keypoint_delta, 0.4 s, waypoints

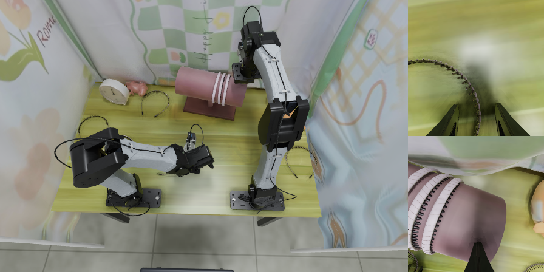R 156 676 587, -5 96 27, 99 1 14, 0. L -43 871 337, 6 89 44, 99 0 -14, 42. Camera 885, 1 89 46, 100 -2 0

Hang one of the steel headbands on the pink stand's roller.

R494527506504505481504505481 L505501502504502496495502498
